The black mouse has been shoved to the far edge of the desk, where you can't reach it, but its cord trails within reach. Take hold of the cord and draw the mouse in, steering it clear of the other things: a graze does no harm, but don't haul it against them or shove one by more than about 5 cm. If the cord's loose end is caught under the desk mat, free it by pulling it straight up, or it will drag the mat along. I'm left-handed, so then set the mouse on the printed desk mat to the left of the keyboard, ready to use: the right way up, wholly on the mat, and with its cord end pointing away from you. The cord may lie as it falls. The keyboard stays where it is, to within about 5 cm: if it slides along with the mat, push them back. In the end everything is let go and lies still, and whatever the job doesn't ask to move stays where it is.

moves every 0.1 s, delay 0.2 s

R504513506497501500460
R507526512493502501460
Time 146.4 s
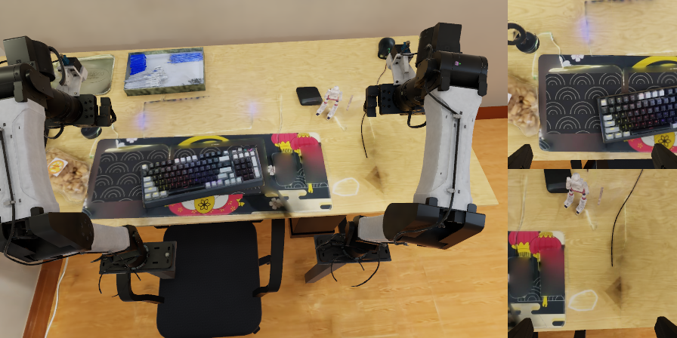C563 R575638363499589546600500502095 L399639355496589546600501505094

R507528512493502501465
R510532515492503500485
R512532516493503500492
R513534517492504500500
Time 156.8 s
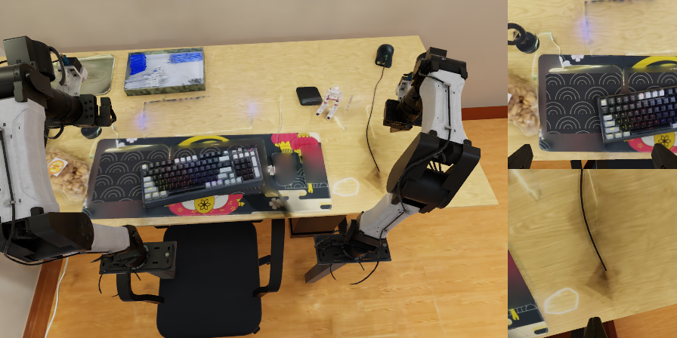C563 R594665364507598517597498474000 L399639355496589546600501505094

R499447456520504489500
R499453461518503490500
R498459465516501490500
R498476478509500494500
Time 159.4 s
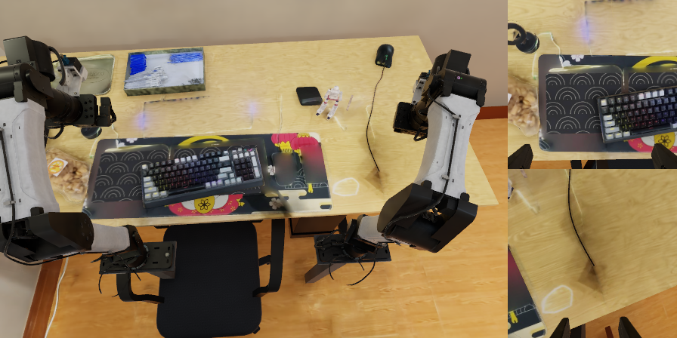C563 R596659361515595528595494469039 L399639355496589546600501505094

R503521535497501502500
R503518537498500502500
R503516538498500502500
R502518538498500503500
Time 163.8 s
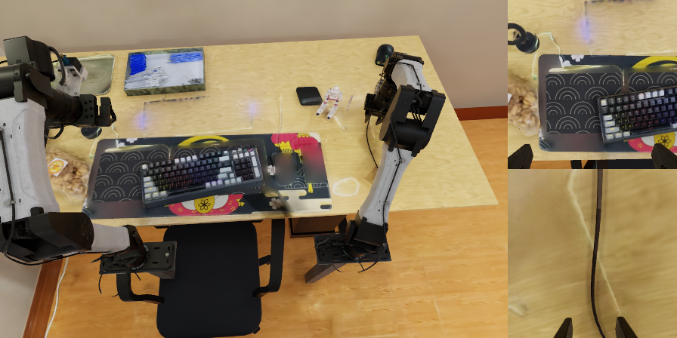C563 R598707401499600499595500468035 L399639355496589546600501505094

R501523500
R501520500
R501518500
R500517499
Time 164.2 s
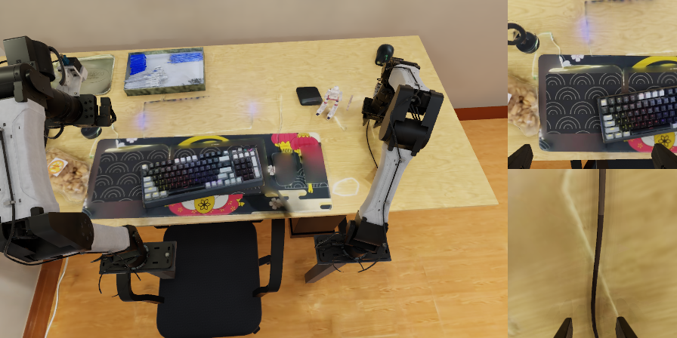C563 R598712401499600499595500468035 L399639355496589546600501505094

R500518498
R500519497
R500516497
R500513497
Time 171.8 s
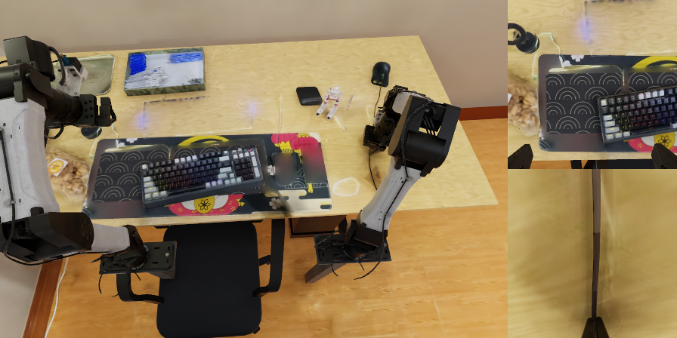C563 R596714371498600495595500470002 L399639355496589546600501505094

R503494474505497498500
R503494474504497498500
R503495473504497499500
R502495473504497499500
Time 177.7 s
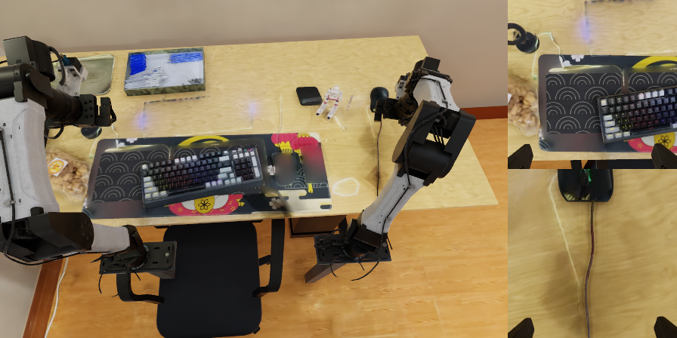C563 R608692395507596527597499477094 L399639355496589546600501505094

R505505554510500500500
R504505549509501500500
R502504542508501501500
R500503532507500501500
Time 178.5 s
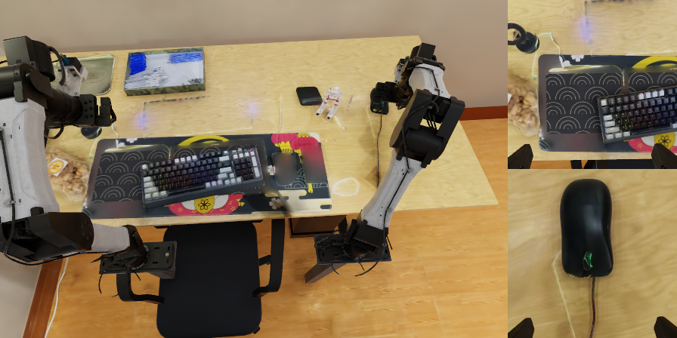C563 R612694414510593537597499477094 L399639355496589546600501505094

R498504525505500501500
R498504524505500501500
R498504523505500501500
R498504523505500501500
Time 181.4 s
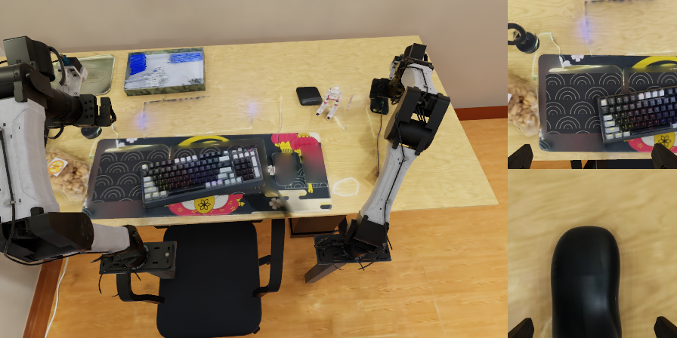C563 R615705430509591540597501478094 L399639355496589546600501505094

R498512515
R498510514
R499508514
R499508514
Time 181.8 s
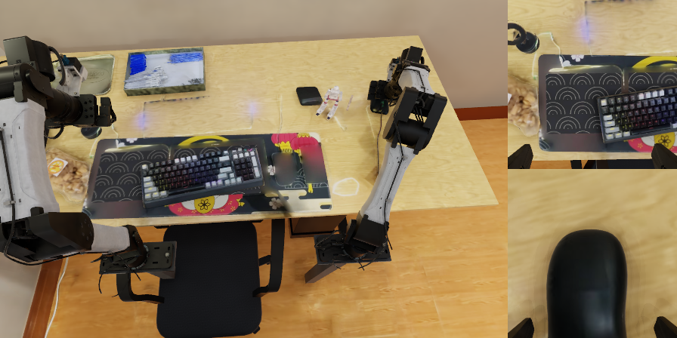C563 R615709431508591540598501478094 L399639355496589546600501505094

R499510514
R499512513
R498510512
R498507510
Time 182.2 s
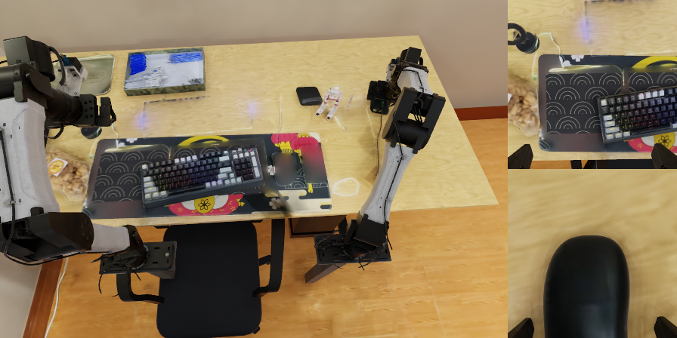C563 R616711433509591541598501478094 L399639355496589546600501505094

R498504510
R498503510
R498503509
R498503509502499501494
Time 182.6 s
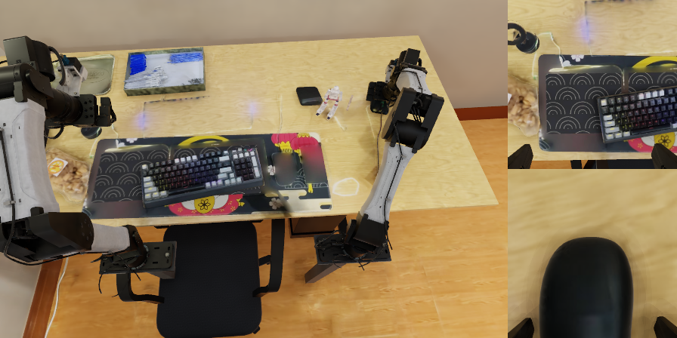C563 R616712433509591541598501478094 L399639355496589546600501505094

R498503509502499501494
R498503508502499501488
R497505507501499501488
R497506506501499501488
R497506506501499501488
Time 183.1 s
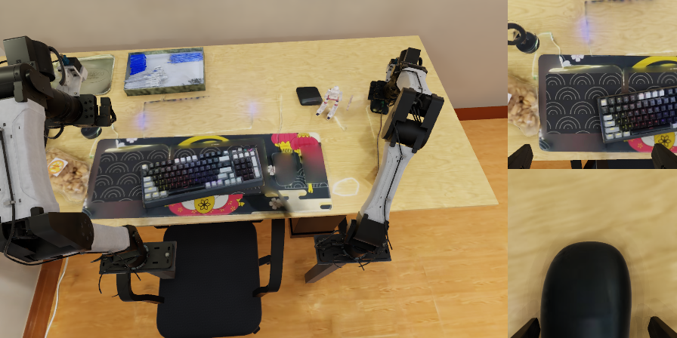C563 R616711434509590542598501478079 L399639355496589546600501505094

R497506506501499501488
R497506506501500501488
R498506506501500500488
R498505505501500500488
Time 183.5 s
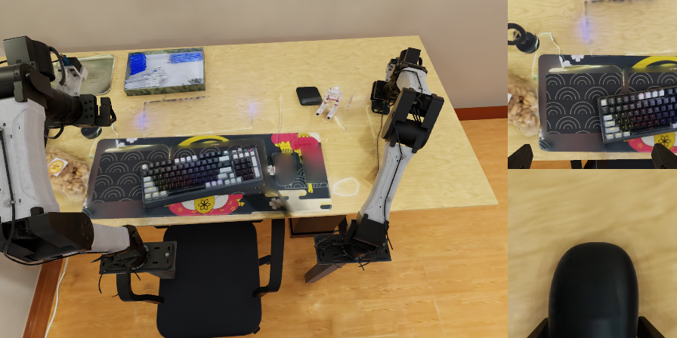C563 R616711434508590542598501479065 L399639355496589546600501505094

R498505505501500500494
R498506505501499500494
R498506505501499500494
R498505505501500500504
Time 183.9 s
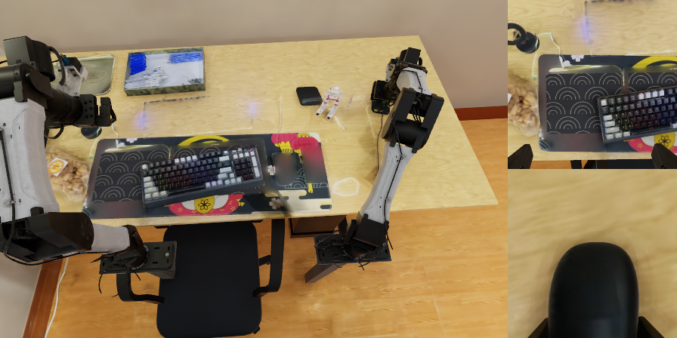C563 R616711434508590542598501479065 L399639355496589546600501505094

R498506505
R498505505
R498506505
R498505505
R498506505
R498506505
R498505505
R498505505
R498505505
R498506505
R498505505
R497488500
R497470494501499500500
R492454480501496500500
R487438466501494500500
R482437459502492500500
R481442462505491499500
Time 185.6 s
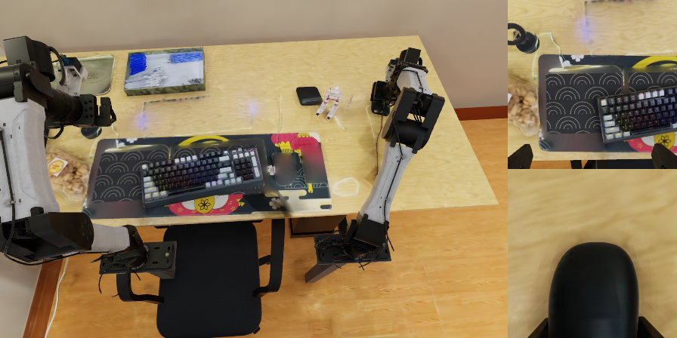C563 R612706427506592538598501481065 L399639355496589546600501505094

R481457463505490499500
R487474474504492500500
R487479476505492499500
R486477475506491499500
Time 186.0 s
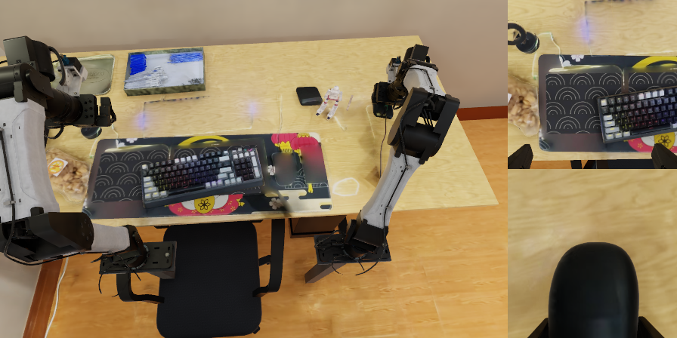C563 R606697415503592538599502488065 L399639355496589546600501505094

R482473467506490499500
R488468480507492499500
R485468483508492498500
R479474481507491499500
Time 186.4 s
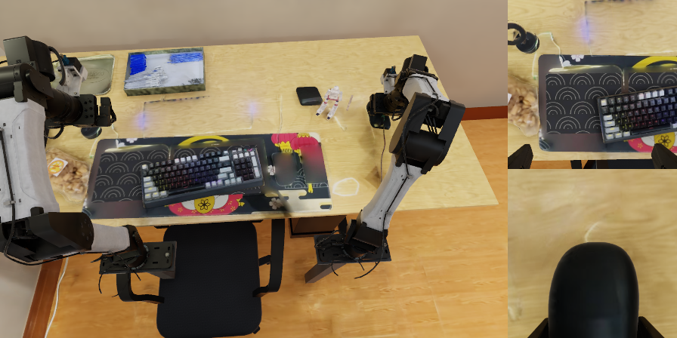C563 R601696404499593537600503496065 L399639355496589546600501505094

R470480471505490500500
R477480480505492500500
R471479487506489500500
R466481489506486500500
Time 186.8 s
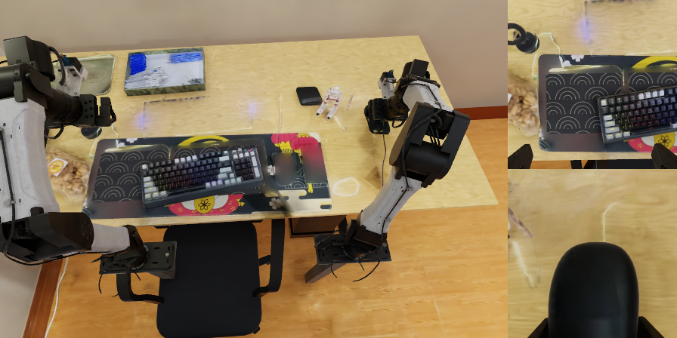C563 R595692396497592539600502502065 L399639355496589546600501505094

R458484483505484500500
R468484487505487500500
R467483491505487500500
R464485493504487500500
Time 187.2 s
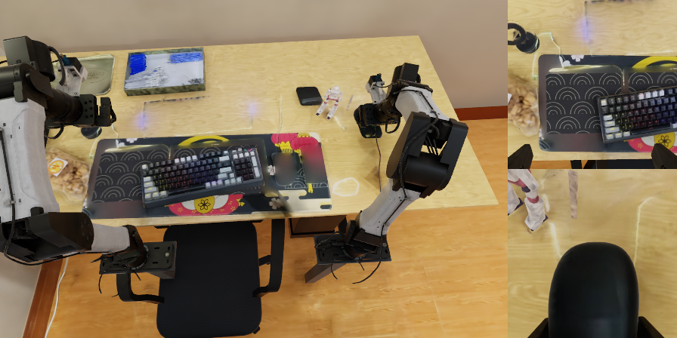C563 R584690391492592539599502515065 L399639355496589546600501505094

R456489490503485501500
R464489491503488501500
R465489492503488501500
R463489493503488501500
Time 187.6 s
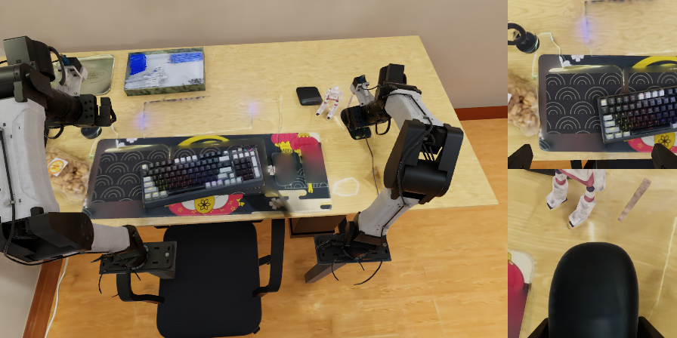C563 R572689389486591539596502530065 L399639355496589546600501505094

R456490493503486501500
R464491494503489501500
R466491495503489501500
R464491497503489502500
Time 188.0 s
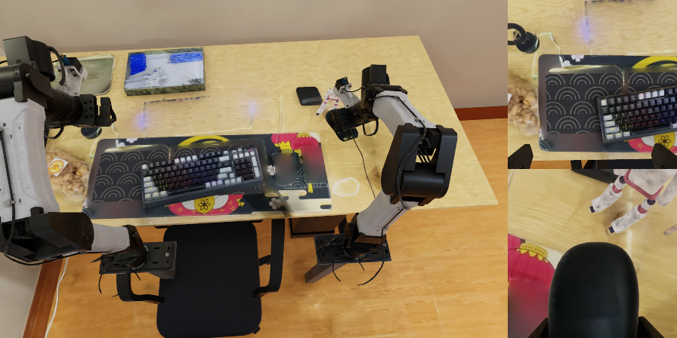C563 R560689387482591537591502541065 L399639355496589546600501505094

R458492498503487502500
R465492498503489502500
R466493502503490502500
R463494505503490502500
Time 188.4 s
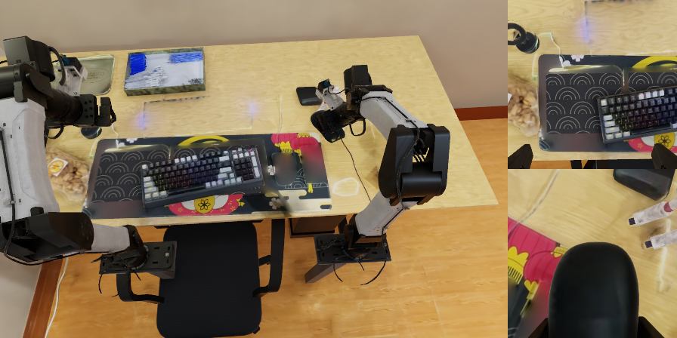C563 R548689385477591534585502552065 L399639355496589546600501505094

R457495508503488501500
R465494509503490502500
R467493512504491502500
R466494514504492502500
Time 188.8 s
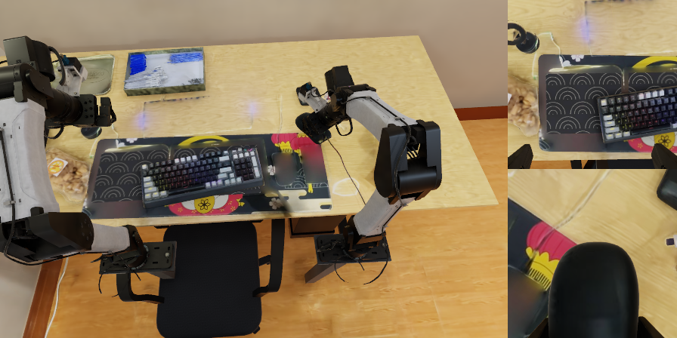C563 R536691384473592530579503562065 L399639355496589546600501505094

R458495516504490502500
R464494513504491502500
R466495514504492502500
R465495515503492502500
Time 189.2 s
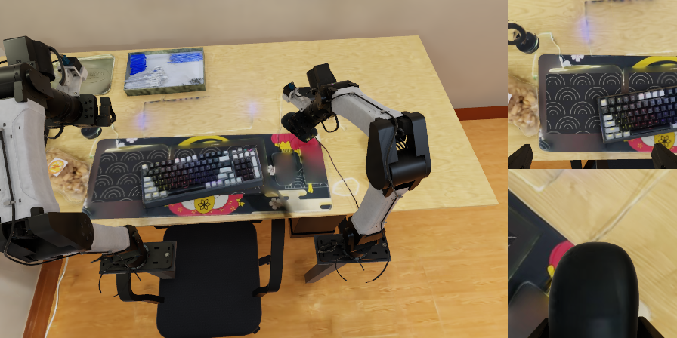C563 R524692386470591527572503570065 L399639355496589546600501505094

R459496519503490502500
R466496514503491502500
R466497512503491502500
R465498513502490502500
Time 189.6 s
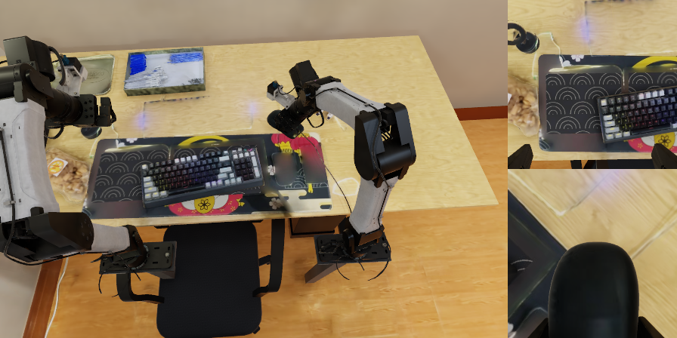C563 R515693390468591526566502575065 L399639355496589546600501505094

R458498517502489502500
R466498512501491502500
R467499508500490502500
R466500508500489502500
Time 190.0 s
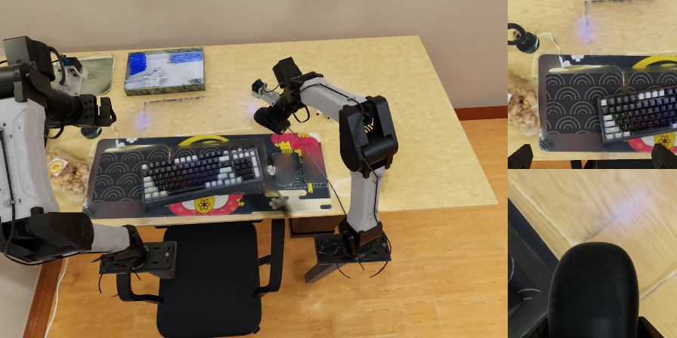C563 R504695395466591525559501581065 L399639355496589546600501505094

R459500513500488502500
R467500508500490502500
R466501505499489502500
R466502505499488501500
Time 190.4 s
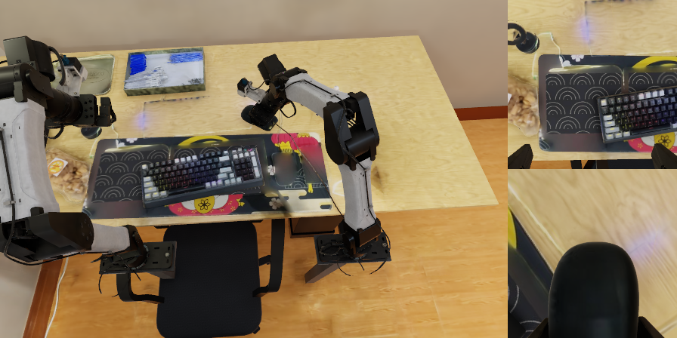C563 R493697399463590522552500586065 L399639355496589546600501505094

R459503511500487502500
R468503505499489502500
R474511500498491501500
R480514499497493501500
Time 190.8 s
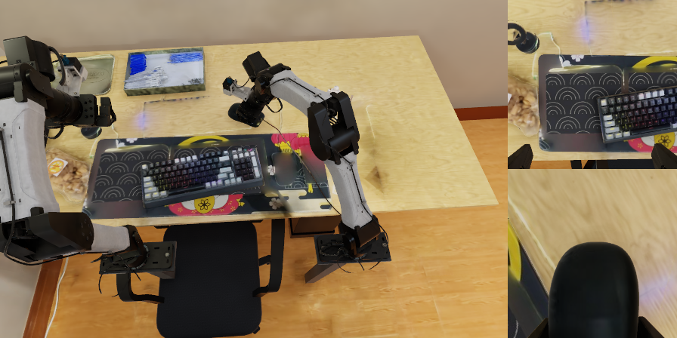C563 R482700402460590519543500590065 L399639355496589546600501505094

R479516503498494501500
R480515503499495501500
R486508499499496501500
R490504498499496502500
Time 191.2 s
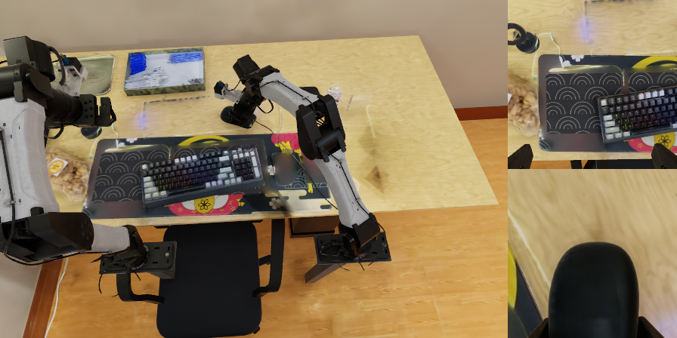C563 R477706404461591516539501592065 L399639355496589546600501505094

R492502500500497502500
R492503501500497503500
R493505501500498503500
R493505501500498503500
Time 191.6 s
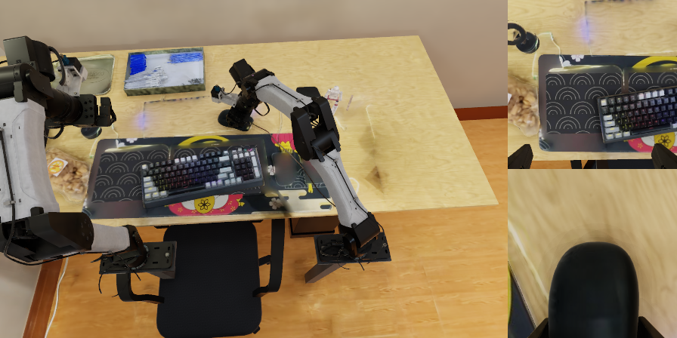C563 R475710403461591514537502593065 L399639355496589546600501505094

R493504501501498503500
R494506500501498503500
R495508499500498502500
R495507497
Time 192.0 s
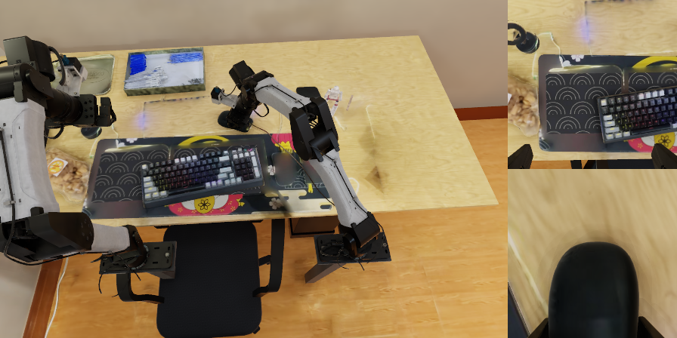C563 R475711404460591515537501593065 L399639355496589546600501505094

R495504498499498502500
R495503497499498502500
R495503497
R496503497
R496503497
R496503497
R496504497
R496504497
R496503497
R496504497
R496503497
R496503497
R496503497499498502522
R496503497499498502522
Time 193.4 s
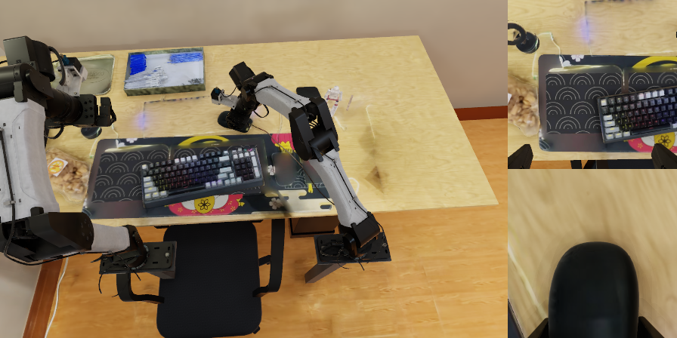C563 R475712404460591515537501593065 L399639355496589546600501505094

R496504497499498501514
R497504496
R498504495
R498504495
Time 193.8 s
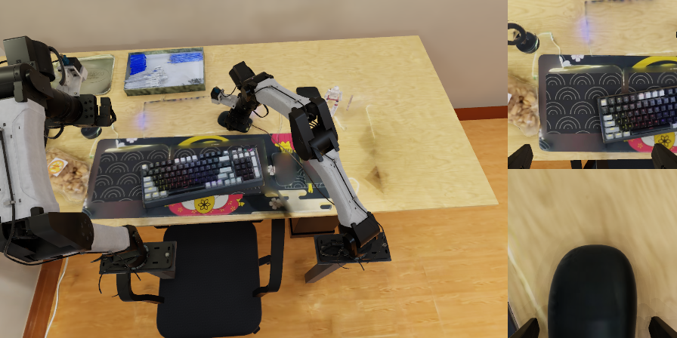C563 R474712404460590516537500593086 L399639355496589546600501505094

R502494494 L509506506500507502500
R506483492 L519511512500513504500
R510472491 L526516517500519506500
R514461489 L528517520500521507500
R517451488500498502509 L526517523501522508500
R520446489500499503509 L526518524501522509500
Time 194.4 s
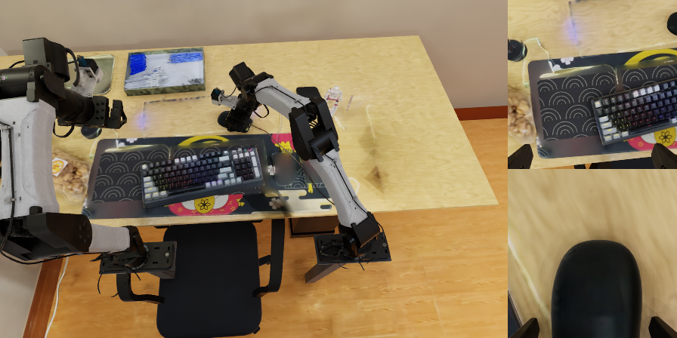C563 R475711402461591513536502593086 L407643358501589545599504490094

R526451487500504502505 L526519524501522509500
R529459485499508501500 L526518524501522509500
R531468481498510500500 L526518524501523508500
R531470484499512500500 L526518524501523508500
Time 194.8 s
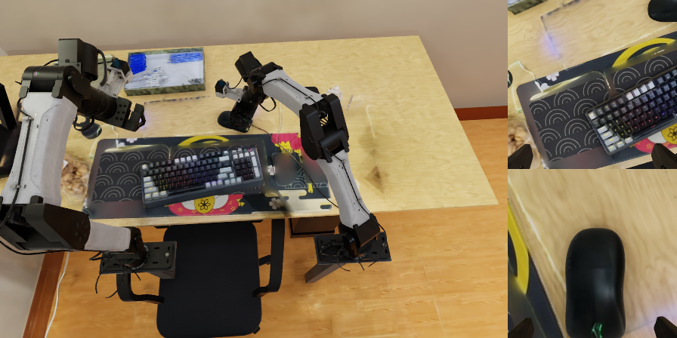C563 R482699400461591515538502593094 L417648365505590544594511467094

R533470487500514500500 L527519523501523508500
R534470489501515500500 L528519522501523508500
R535469490502515500500 L528519522501524509500
R534470490503515499500 L528519522501524509500
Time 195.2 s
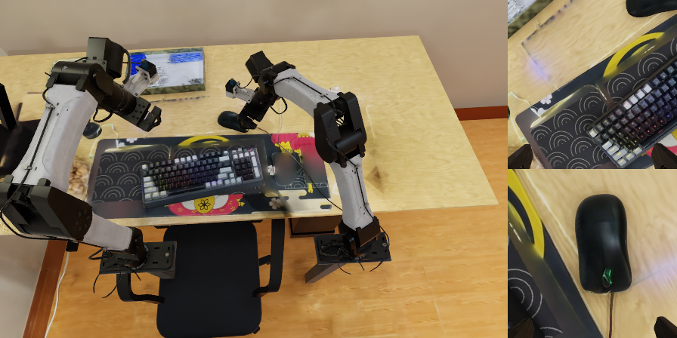C563 R491694394464592515548504588094 L427654371509590542583517447094

R534471489502515499500 L528519522502524508500
R534473488502516499500 L529516523502524508500
R535474488502516499500 L529514524503524507500
R536475486501516499500 L530513525503524507500
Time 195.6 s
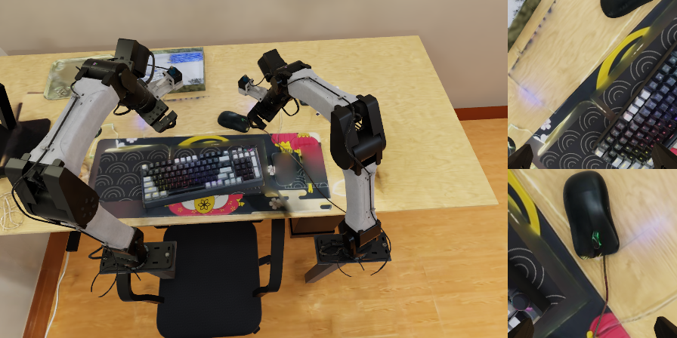C563 R500688391467592520559503581094 L436661376512592538566521428094

R536475487501515499500 L530513524503524507500
R537476485500515499500 L531513524503524507500
R538477483499515498500 L531513523503525508500
R538478481499515498500 L531514522502525508500
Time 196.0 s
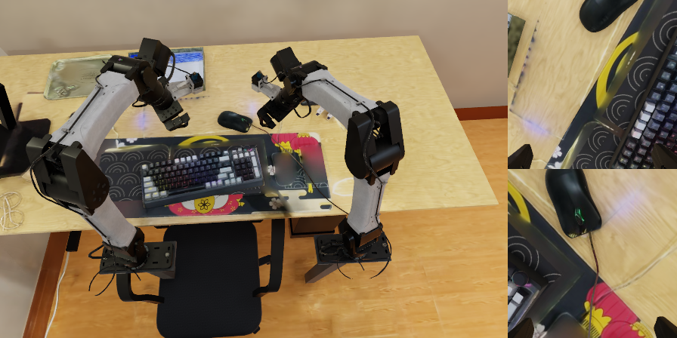C563 R510682388471592525569502572094 L446667382514593535546525415094

R538479480499515497500 L530515522502526508500
R538480479499515497500 L529517521501526508500
R538480479498515497500 L529518520501527508500
R538481478498515497500 L529519518501527508500
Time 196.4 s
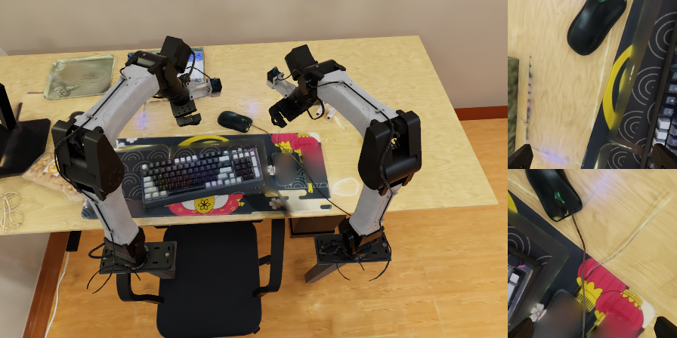C563 R520676385476593529578501562094 L455672388516593532523528407094

R539482478498516497500 L529520516500523507500
R539483477498515497500 L528521515500519506500
R539483477498515497500 L528523515499517506500
R538483477498515497500 L526525514499516506500
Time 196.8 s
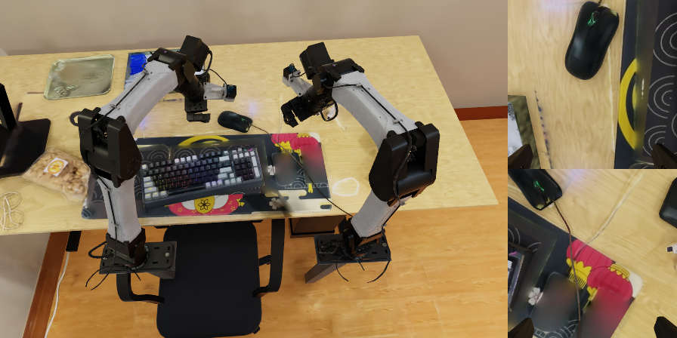C563 R530671381481593531586501551094 L465678394517594530499530405094

R528488481498511498500 L518519508498512505500
R525490481497510498500 L515518505498511505500
R524491482497510498500 L513516504498510504500
R525491482498510498500 L515517506498510504500
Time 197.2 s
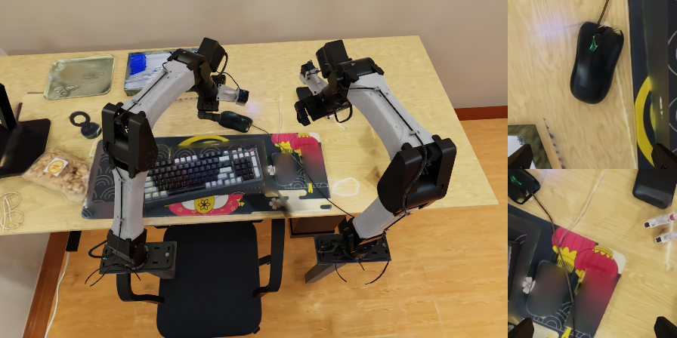C563 R538666378486594532591500541094 L471684399517595527486530406094

R520490484499508498500 L511516502497508504500
R517491485499506498500 L510516500497507504500
R515493487499506498500 L508514499497506504500
R515493488499506498500 L508512500498506503500
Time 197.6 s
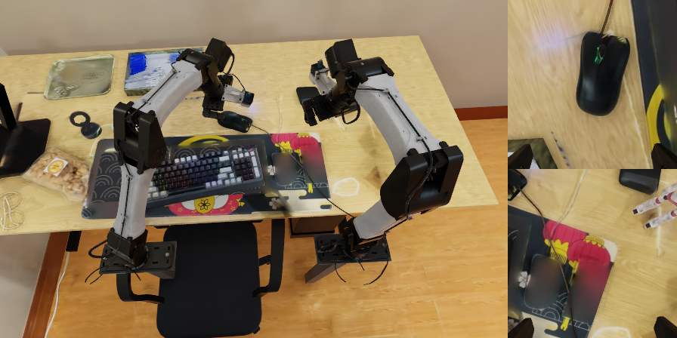C563 R543665376489594532594500535094 L475687401517595527478530407094

R515492489500506498500 L508513499497506503500
R514491489500505499500 L507514498497506503500
R514491489500505499500 L508514499497506503500
R514491489500505499500 L508514498497505503500
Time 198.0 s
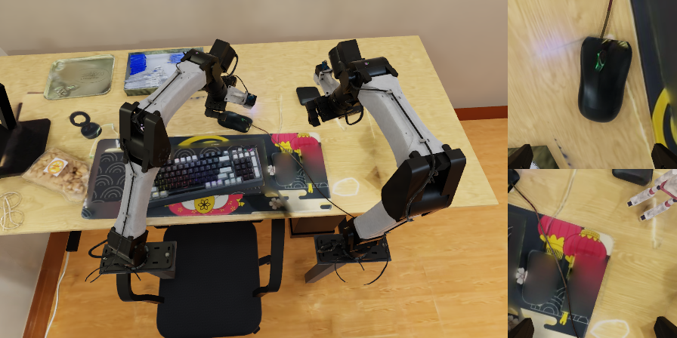C563 R546664374491595531595499531094 L477689403517595526473530408094

R511491490501504499500 L506512497497504503500
R509491491501503499500 L504511496497503502500
R507492493501503499500 L502509495497502502500
R506494493 L502508496497502502500
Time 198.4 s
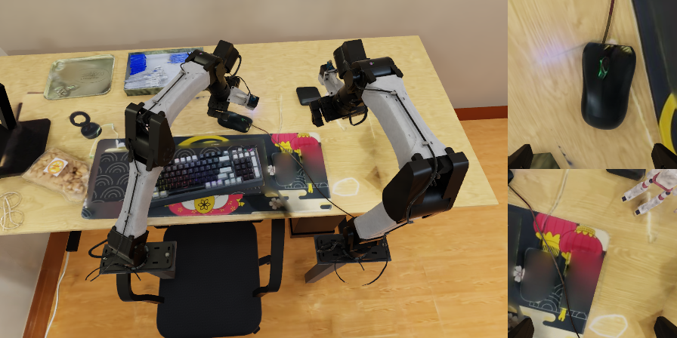C563 R548663373491595531596499529094 L479690403517595526471530409094

R506494494 L502508496497502502500
R506494494 L502508496497502502500
R506494494 L501509495497502502500
R506494494 L501509495497501502500
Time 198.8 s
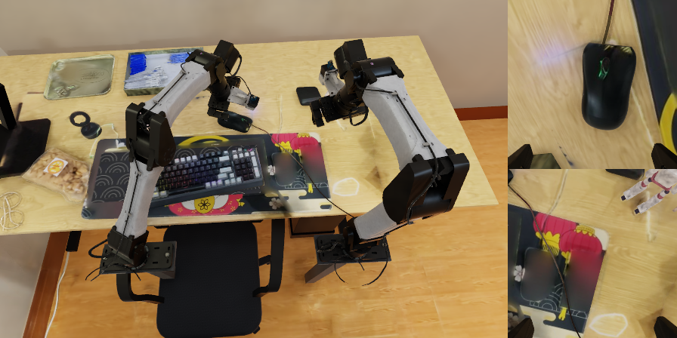C563 R548663373491595530596499529094 L479690404517595526470530409094

R505494495 L501509495497501502500
R504496496 L501509495497501502500
R502499498 L501509495497501502500
L501509495497501502500
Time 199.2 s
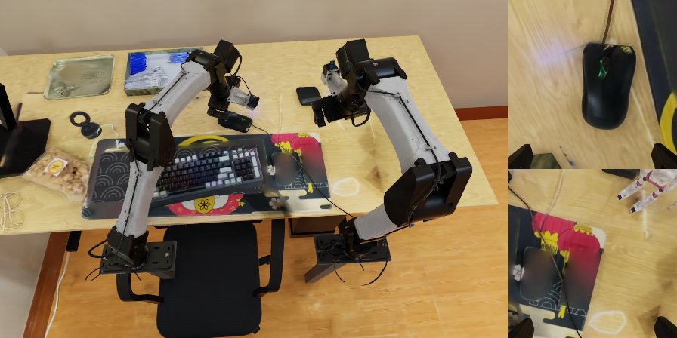C563 R549662372493595532596499527094 L479690404517595526470530409094

L501508495497501501500
L501506496
L501502498
hold
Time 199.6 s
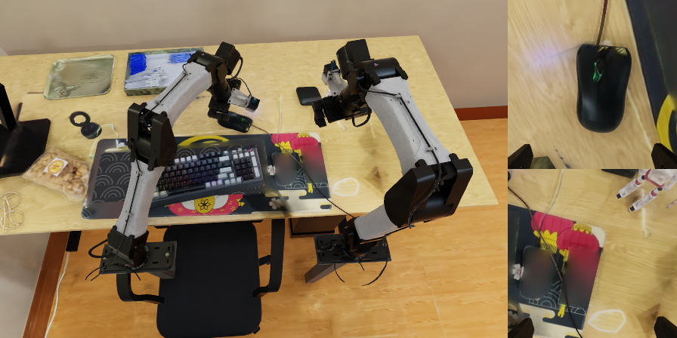C563 R549662372493595531596498527094 L479692403516596524469527409094

hold
L503515502498502503500
L505527504497503505500
L505528504497502505500
L502528501497502505500
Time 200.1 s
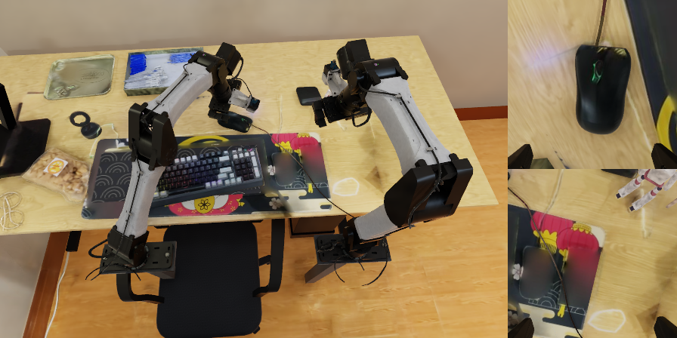C563 R549662372493595531596498527094 L480696404514596522468526409094

L501521502498501504500
L501510504
L501510505
L500512503
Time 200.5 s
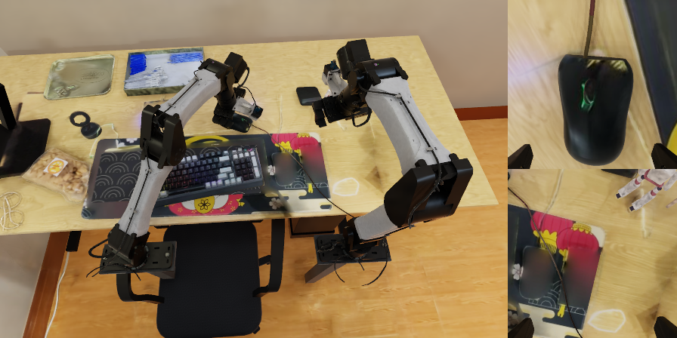C563 R549662372493595531596498527094 L481704404511598519466522409094

L501513503
L501512503
L500514502499501501500
L500514501
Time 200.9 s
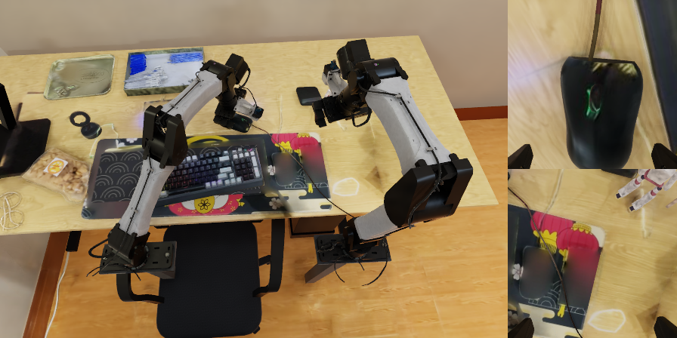C563 R549662372493595531596498527094 L481706405510598519466522409094

L500513502
L501510503
L501509504
L500509503
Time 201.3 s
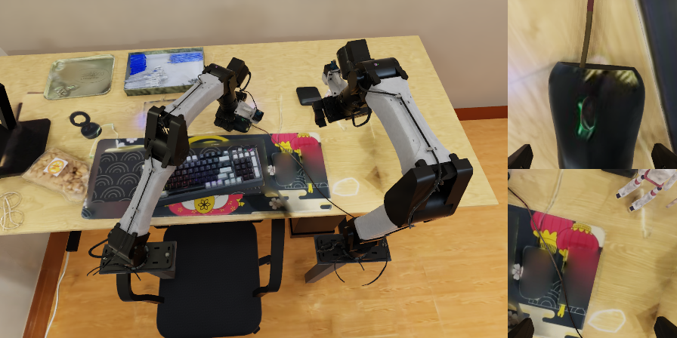C563 R549662372493595531596498527094 L481709405510598518465521409094

L499509501
L499509500
L499508499
L498507499
